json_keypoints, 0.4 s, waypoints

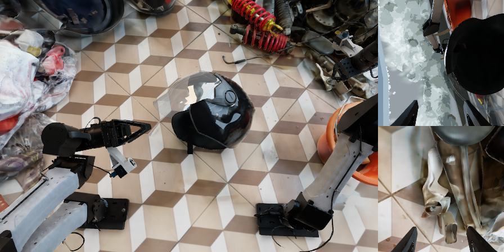R 490 -537 93, 18 -10 -98, 39 -91 17, 64. L 218 130 235, 22 -97 4, 32 3 -95, 60. Camera 57 0 731, 32 2 -95, 3 -100 -2
{"right": {"points": [467.6, -524.6, 210.0, 473.4, -498.7, 85.7, 505.8, -574.8, 99.7]}, "left": {"points": [191.1, 246.6, 230.4, 230.5, 131.0, 197.4, 204.5, 128.2, 273.1]}}

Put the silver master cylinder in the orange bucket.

{"right": {"points": [468.6, -524.5, 206.1, 473.0, -496.3, 82.3, 505.4, -572.5, 94.4]}, "left": {"points": [191.0, 246.4, 230.6, 230.4, 130.8, 197.5, 204.3, 128.0, 273.3]}}
